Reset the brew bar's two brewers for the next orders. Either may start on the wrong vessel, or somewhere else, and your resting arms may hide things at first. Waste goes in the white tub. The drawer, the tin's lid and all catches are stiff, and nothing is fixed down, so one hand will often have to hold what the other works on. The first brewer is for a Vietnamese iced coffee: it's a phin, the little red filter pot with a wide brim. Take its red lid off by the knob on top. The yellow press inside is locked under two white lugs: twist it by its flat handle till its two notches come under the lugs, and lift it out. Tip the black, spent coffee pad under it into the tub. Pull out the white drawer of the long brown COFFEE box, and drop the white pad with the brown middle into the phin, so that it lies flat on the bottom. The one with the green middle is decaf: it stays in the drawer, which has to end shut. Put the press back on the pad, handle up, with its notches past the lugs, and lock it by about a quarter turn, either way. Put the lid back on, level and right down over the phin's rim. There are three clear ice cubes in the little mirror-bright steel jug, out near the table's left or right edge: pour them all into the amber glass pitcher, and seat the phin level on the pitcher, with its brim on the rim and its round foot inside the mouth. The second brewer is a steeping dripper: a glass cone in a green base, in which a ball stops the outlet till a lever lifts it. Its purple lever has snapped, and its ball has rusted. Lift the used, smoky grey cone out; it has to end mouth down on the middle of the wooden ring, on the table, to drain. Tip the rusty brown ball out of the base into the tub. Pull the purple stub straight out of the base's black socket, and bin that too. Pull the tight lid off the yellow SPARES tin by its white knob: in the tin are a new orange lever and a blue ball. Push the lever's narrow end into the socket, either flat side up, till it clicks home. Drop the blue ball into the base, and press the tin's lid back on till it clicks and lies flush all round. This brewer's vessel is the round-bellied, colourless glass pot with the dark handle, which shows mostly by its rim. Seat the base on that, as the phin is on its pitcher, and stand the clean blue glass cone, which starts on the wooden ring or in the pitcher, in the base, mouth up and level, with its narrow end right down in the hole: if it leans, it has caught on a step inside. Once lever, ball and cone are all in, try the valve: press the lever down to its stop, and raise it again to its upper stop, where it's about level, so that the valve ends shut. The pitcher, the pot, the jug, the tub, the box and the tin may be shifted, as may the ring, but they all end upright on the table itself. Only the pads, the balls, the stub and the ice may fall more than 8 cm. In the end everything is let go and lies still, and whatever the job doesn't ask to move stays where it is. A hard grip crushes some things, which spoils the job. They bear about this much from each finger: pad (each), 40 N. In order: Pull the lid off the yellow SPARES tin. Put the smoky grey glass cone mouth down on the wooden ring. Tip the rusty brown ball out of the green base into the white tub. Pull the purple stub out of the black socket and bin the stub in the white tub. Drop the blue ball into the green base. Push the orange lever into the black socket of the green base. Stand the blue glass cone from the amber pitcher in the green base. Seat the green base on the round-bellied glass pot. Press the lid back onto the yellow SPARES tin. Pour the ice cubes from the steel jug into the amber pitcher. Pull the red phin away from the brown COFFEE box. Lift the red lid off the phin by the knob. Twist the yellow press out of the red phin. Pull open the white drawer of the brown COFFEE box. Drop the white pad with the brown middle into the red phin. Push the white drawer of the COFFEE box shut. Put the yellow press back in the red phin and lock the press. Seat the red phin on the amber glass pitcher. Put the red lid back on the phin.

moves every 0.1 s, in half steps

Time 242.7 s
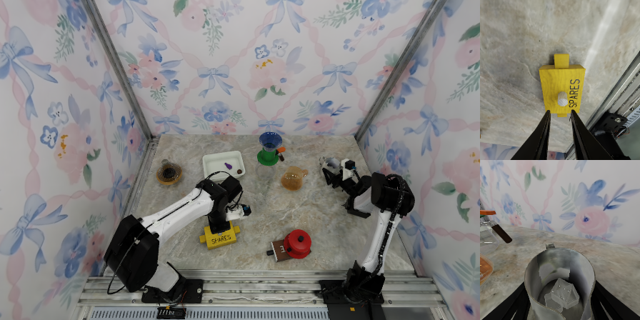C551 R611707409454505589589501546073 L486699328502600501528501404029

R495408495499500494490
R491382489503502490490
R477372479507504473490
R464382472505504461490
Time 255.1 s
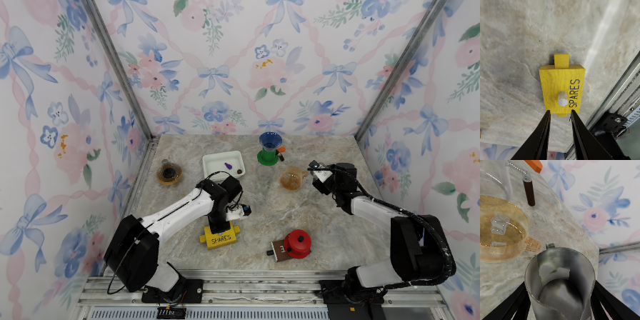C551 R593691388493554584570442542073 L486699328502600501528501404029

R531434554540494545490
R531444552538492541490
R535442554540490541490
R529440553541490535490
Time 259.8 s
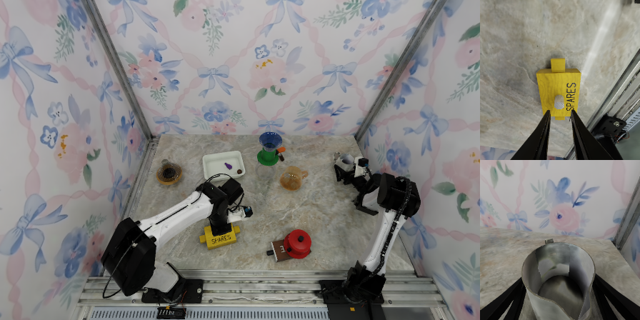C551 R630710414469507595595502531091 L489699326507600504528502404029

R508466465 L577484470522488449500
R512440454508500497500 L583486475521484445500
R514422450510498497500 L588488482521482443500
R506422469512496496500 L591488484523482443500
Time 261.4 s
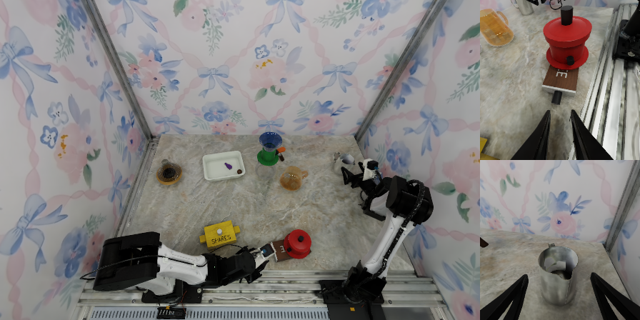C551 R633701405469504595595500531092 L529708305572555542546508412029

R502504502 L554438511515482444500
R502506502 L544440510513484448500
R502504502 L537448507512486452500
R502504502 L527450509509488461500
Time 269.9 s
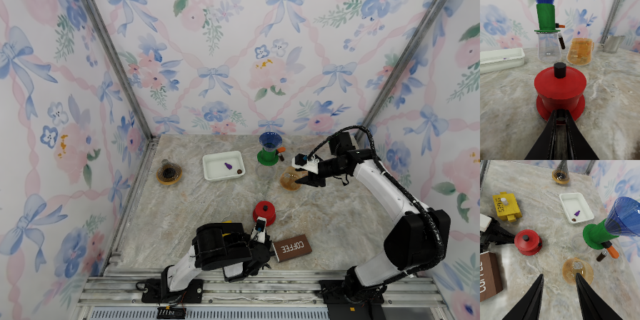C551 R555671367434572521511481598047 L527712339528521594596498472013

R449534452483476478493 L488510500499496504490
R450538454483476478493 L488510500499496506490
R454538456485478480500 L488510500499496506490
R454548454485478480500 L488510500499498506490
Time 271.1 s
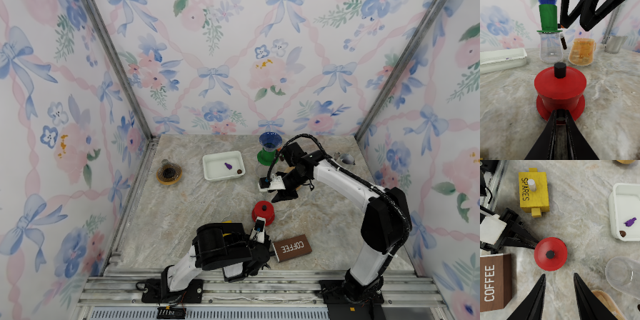C551 R534689355450586495480495598041 L526712339527520594596498473013

R492518483493492493500 L496508499
R494514483495494495500 L498508498
R494514483493494495500 L498508498
R493514481493494495500 L498508498
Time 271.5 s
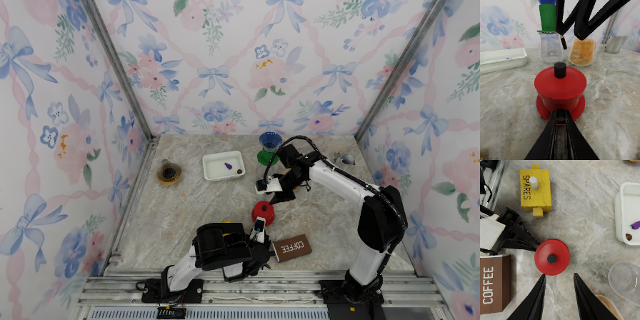C551 R532691354452587493477496597041 L526712339527520594596498473013

R493516481493494493500 L498508498
R496512484493494495500 L498508500
R500506488496496497500 L498506500
R505504489496498497500 L498506500
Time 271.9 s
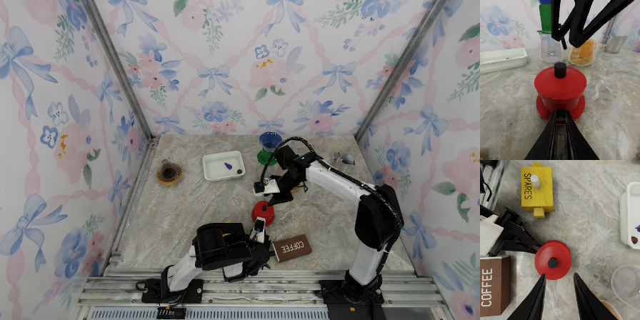C551 R531692353453588491476497597041 L526712339527520594596498473013

R506502487 L498508500
R506502487 L498506500
R504502487 L498506500
R504502487496498497500 L498508500
R505502489 L498506500
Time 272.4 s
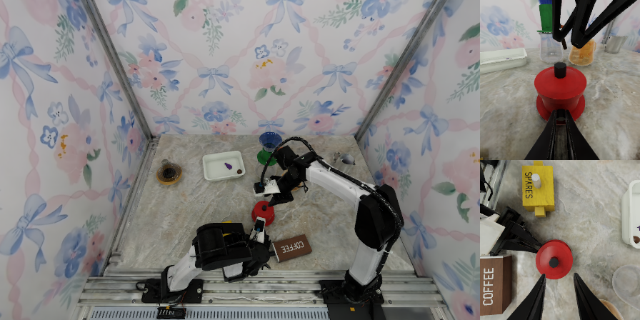C551 R531692352454588490475498597041 L526712339527520594596498473013

R503502492 L498506500
R501500496 L498508500
L498506500
L498506500
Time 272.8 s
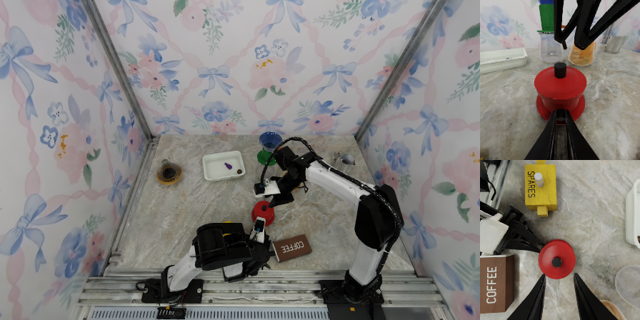C551 R532693351455589489475499597041 L526712339527520594596498473013

L498508498
L498506500
R494512497 L498506500
R487522492 L498506500
R487526492 L498506500
R489532491 L498506500
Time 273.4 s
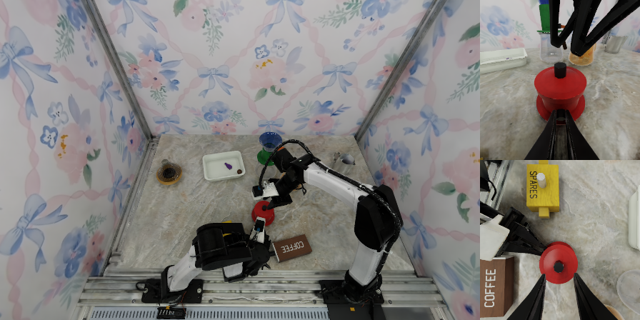C551 R530694350455589489473499596041 L526712339527520594596498473013

R491530495 L498506500
R492530497 L498506500
R492526499 L498506500
R492526499 L498506500
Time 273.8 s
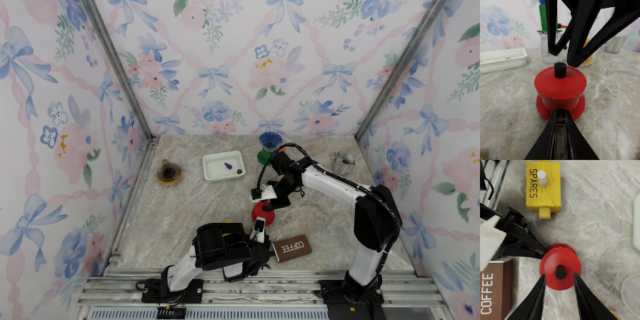C551 R529696349455589489473498596041 L526712339527520594596498473013

R494528499 L500506500
R494532497 L498506500
R496530499 L498506500
R498524500 L498508500
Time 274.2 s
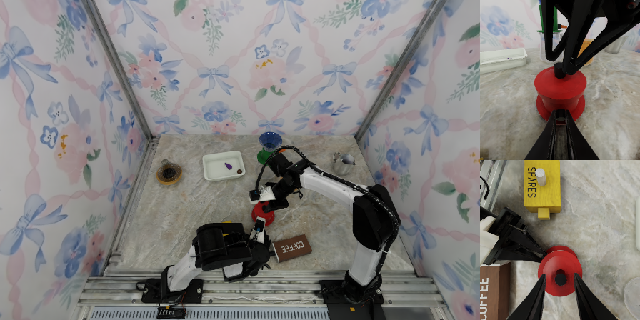C551 R528698349455589489473498596041 L526712339527520594596498473013

R500520500 L498506500
R500516500 L498506500
R502516498 L498506500
R502516498 L500506500
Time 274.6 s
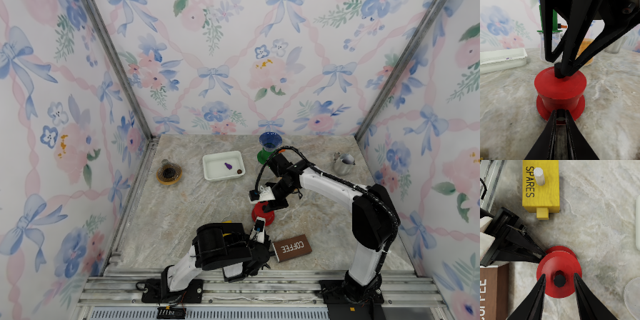C551 R527699349455589489473498596041 L526712339527520594596498473013

R502514498 L498506500
R500510500 L498506500
L498508498
R500500500500500502460 L498506500
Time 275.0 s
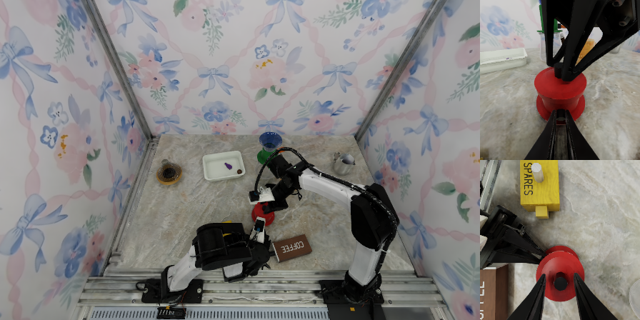C551 R527701349455589489475499597030 L526712339527520594596498473013

R500500500500500502460 L498506500
R500498498500500500482 L498506500
R502498498498500500484 L498506500
R502498498498500500484 L498506500
R502498498500500500484 L498506500
L498506500
L500506500
L500506500
L498506500
L498508498
L498508498
L498506500
L498506500
L498506500
L498506500
L498506500
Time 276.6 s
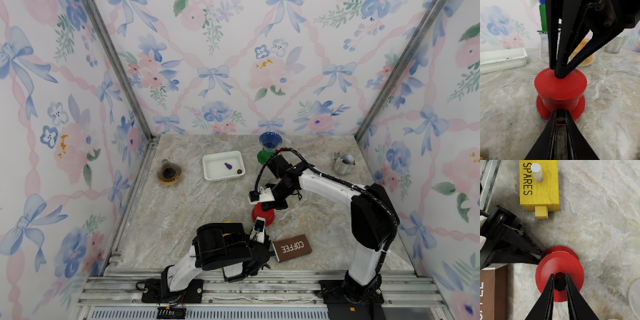C551 R527701349455589489475499597018 L526712339527520594596498473013

L498506500
L498506500
R500482500 L498506500
R500464500 L500506500
R500446500 L500506500
R500430500 L498506500
R500438500 L498508498
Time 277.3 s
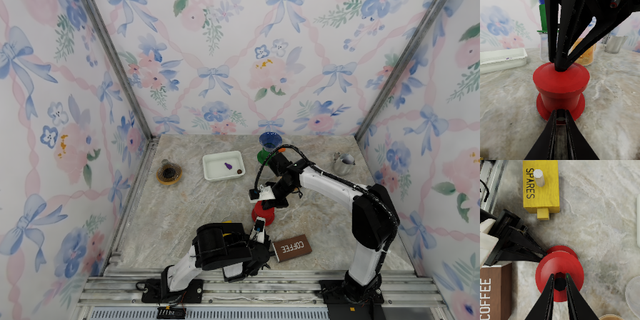C551 R528697349455589488475500597018 L526712339527520594596498473013

R500454500 L498508498
R527462507503506504490 L498506500
R554462515503512504490 L498506500
R577458520504516503490 L498506500
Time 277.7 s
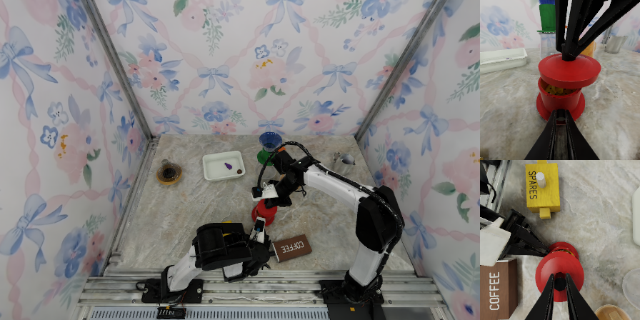C551 R532694349455589490479500598017 L526712339527520594596498473013

R592466522503518504490 L498506500
R589480519503516504490 L498506500
R584492513500514502490 L498506500
R576510510501512504490 L498506500
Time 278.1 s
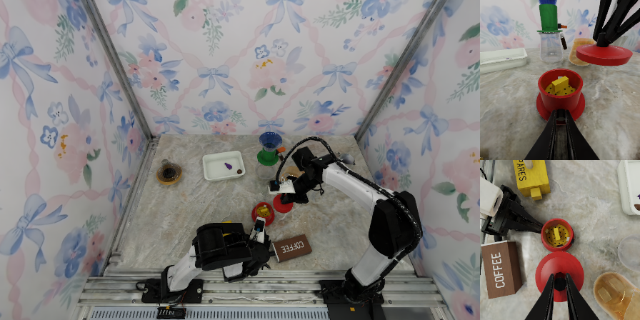C551 R547693353455589495491501600017 L526712339527520594596498473013

R570522511503510504490 L500506500
R558528513505508505490 L500506500
R545538520507506507490 L498506500
R531542524511504509490 L498508500
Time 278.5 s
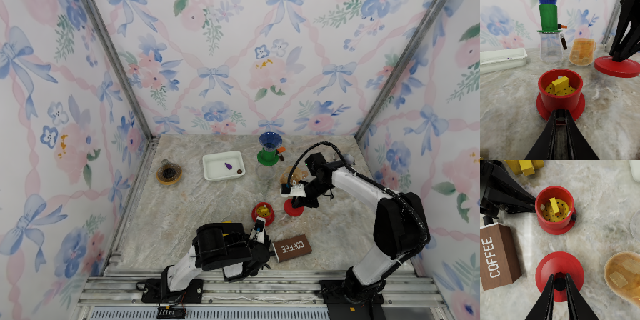C551 R559701352456590496499504600017 L526712339527520594596498473013

R523542523511502509490 L498508500
R509526523511500509490 L498506500
R501520526511498509490 L498508498
R497522523509498509490 L498508498
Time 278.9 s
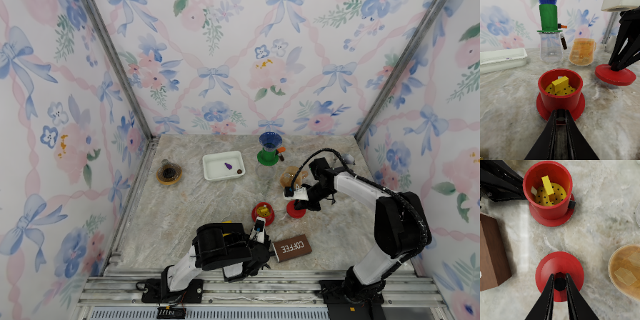C551 R562707354456590500500500600017 L526712339527520594596498473013

R498528516505498507490 L498506500
R500528514501498506490 L498506500
R498524514501498506490 L498506500
R498522514501498506490 L498506500
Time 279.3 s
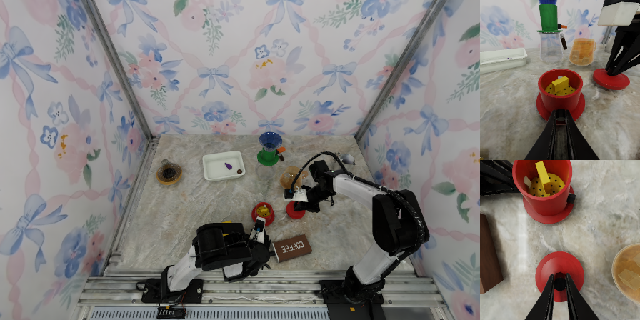C551 R562711354456590501500499600017 L526712339527520594596498473013

R495520511501498506490 L498506500
R495520511501498506490 L498506500
R495520509501498506490 L500506500
R495514509501498506490 L500506500
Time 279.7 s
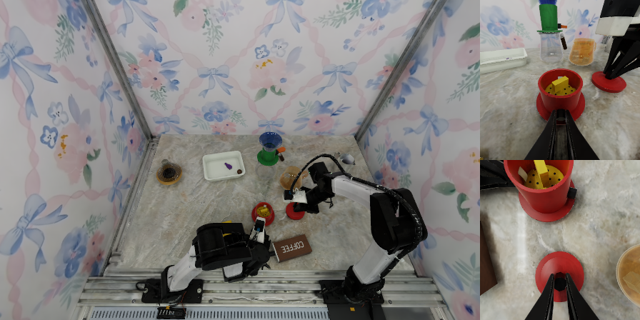C551 R562713355455589501500499600017 L526712339527520594596498473013

R495510509501498506490 L498506500
R497506508 L498508498
R497506506 L498508498
R497506504 L498506500
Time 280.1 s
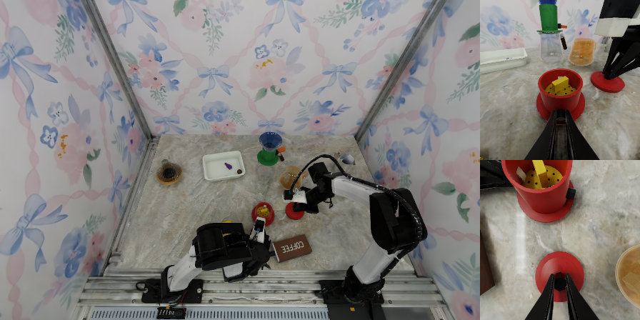C551 R562713355455589502500498600017 L526712339527520594596498473013

R499506504 L498506500
R499506504 L498506500
R501506504 L498506500
R501504504 L498506500
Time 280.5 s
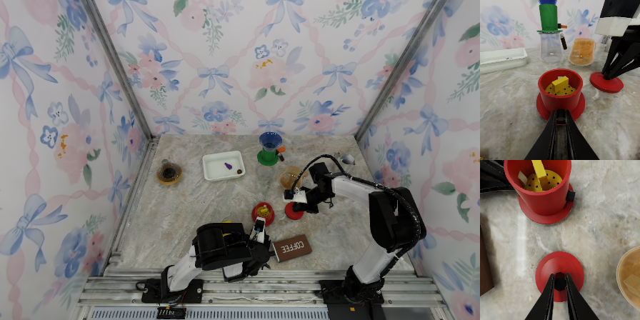C551 R562714355452588501500499600017 L526712339527520594596498473013

R503504504 L498506500
R503504504 L498506500
R503504504 L500506500
R503504504 L500506500
